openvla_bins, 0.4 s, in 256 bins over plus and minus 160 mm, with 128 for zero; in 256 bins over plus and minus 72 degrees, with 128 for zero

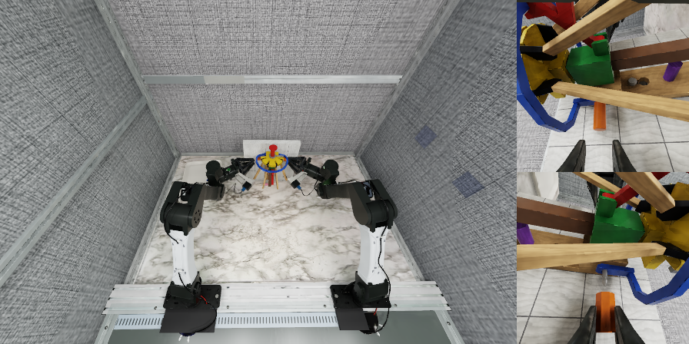R 144 -55 820, -88 -44 19, 1 -41 -91, 17. L -31 -46 815, 87 -43 23, -1 45 89, 26. Camera 796, 0 -64 -77

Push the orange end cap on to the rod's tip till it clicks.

127 128 127 129 128 128 0 140 121 132 127 128 128 71
